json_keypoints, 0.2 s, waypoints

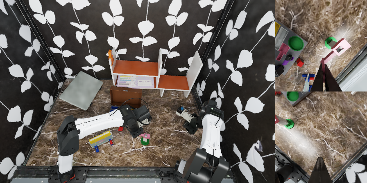R 228 -343 153, 29 29 -91, 71 -70 0, 0. L 207 -68 110, 11 -19 -98, -85 -52 1, 6. Camera -131 -64 882, 65 -1 -76, 0 -100 2
{"right": {"points": [192.4, -378.6, 262.2, 220.5, -336.2, 153.1, 234.7, -350.3, 153.1]}, "left": {"points": [194.1, -46.0, 226.9, 196.1, -75.0, 109.7, 217.9, -61.7, 109.6]}}

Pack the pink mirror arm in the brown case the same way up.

{"right": {"points": [192.3, -378.7, 262.1, 220.5, -336.1, 153.1, 234.7, -350.2, 153.1]}, "left": {"points": [194.1, -45.7, 231.4, 198.9, -73.9, 114.4, 215.9, -63.4, 114.3]}}
